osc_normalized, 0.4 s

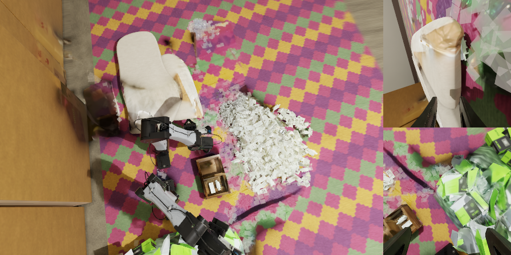R 184 -335 313, 38 -29 -88, -62 -78 -1, 92. L 178 250 72, 4 86 -50, -6 -50 -86, 30. Camera 107 -188 1292, 6 32 -95, 98 -20 0

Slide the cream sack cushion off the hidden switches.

[0.000, 0.000, 0.000, 0.000, 0.000, 0.000, -1.00, 0.003, 0.000, 0.001, -0.006, -0.003, 0.000, 0.39]
